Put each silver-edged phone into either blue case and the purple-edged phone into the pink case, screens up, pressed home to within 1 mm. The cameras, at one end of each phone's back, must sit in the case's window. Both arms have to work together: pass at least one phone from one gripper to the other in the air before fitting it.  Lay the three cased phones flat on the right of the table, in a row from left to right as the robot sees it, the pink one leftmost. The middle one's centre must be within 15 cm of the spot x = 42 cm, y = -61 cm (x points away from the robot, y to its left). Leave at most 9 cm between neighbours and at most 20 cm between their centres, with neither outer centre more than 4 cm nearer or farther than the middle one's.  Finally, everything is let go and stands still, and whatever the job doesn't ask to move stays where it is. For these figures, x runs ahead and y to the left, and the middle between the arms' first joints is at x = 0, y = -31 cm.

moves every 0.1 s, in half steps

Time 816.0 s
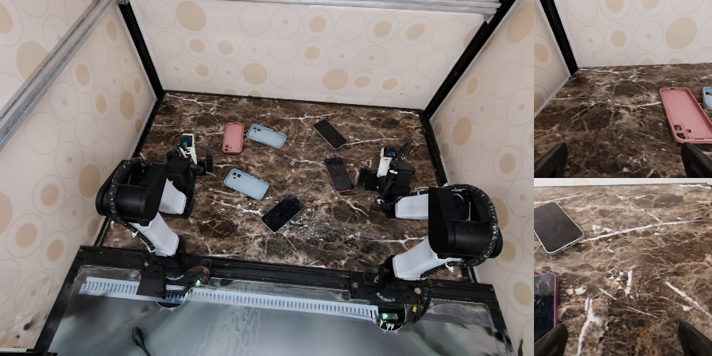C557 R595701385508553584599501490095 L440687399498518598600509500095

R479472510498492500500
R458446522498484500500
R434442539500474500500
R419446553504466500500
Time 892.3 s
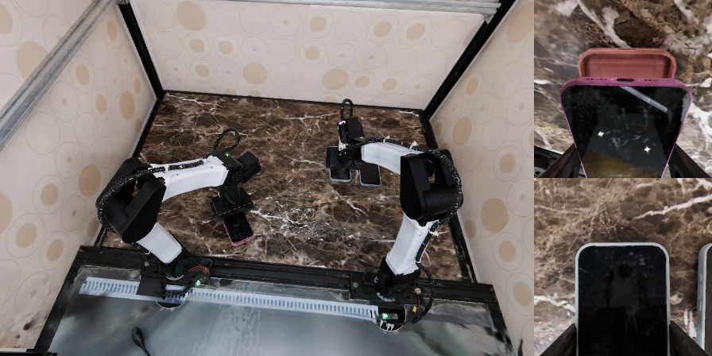C557 R567706397503589545600500493074 L475704343502600491591502542071

R507520511508504497490
R505520512508504497490
R505518512508504497490
R507522509508504497490
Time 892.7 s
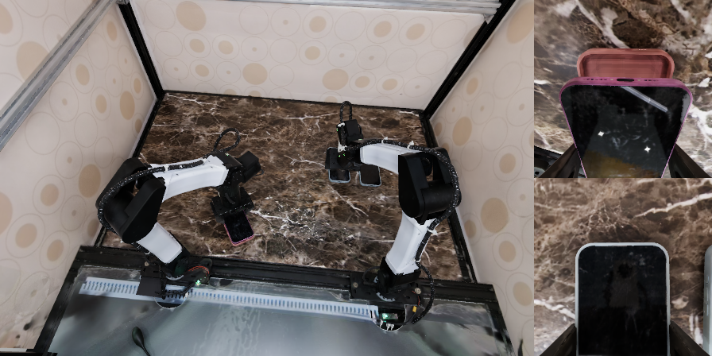C557 R567708398503589545600500493074 L476704343502600492591502542071

R507524507508504497490
R507520507508504497490
R507512509508504497490
R505506512508504497490
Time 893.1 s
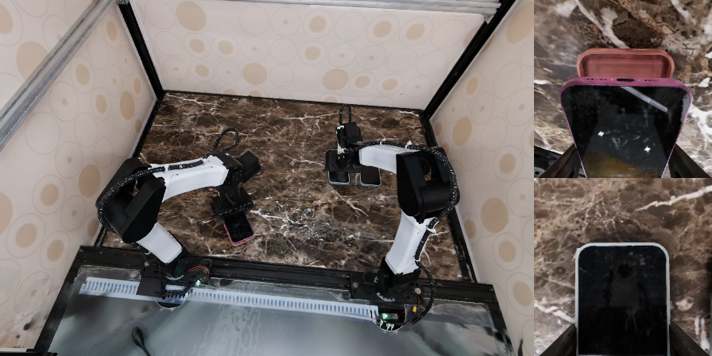C557 R567710397503589545600500493074 L476704343502600492591502542071

R507506511508504497490
R507506509508504497490
R507506509508504497490
R507506507506504497490
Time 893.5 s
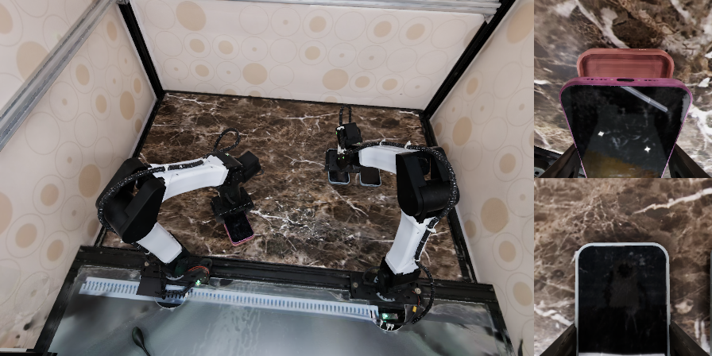C557 R568711398504588547600500492074 L476704343502600492591502542071

R505504506
R502500504
hold
hold
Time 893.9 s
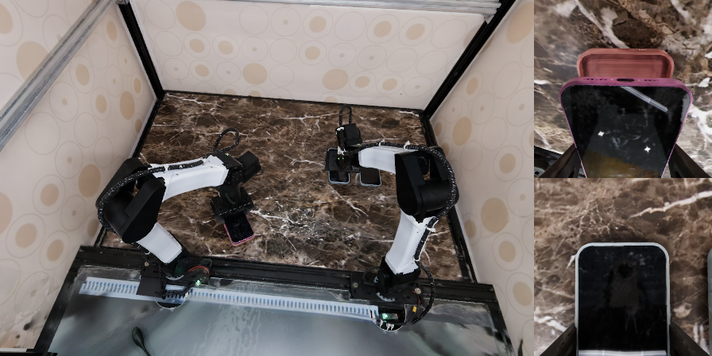C557 R568711399505588548600499491074 L476704343502600492591502542071

hold
hold
R500500500500500500522 L496504504
R500502502500500500522 L495510509498498498490
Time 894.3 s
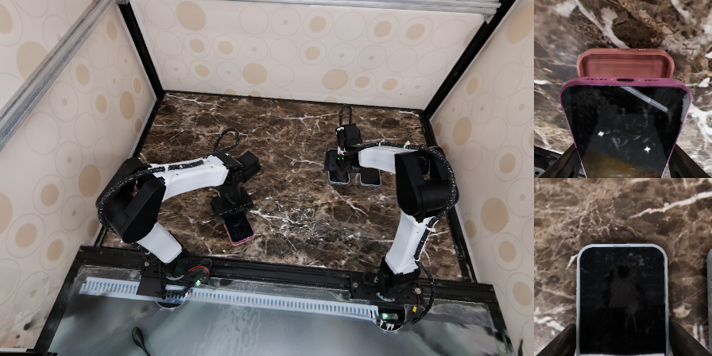C557 R568711399505587549600499490086 L476704343502600491591502542071

R500502500500500500517 L497514506
R500504496 L497516506
R501476494 L498518502
R501446492 L498522500
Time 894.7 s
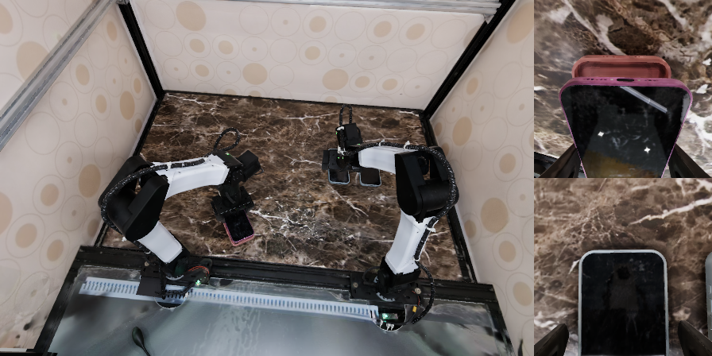C557 R568711400505587549600499490094 L476705344503600492591501542071

R501440492 L494522497
R500412496 L491524495
R499400494 L489524493
R501416490 L491522493
